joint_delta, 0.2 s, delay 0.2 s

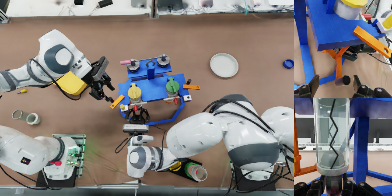R joints 75 53 23 -96 -99 77 146, 232 95 127, 100 -2 -5, -2 -100 0, 30. L joints -23 -18 -5 -151 -47 118 94, 254 228 221, -37 -51 -78, -93 18 33, 63. Camera -14 30 934, 33 2 -94, 0 -100 -2

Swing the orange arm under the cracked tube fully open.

R500500500500500500500501 L491502494480481521523501
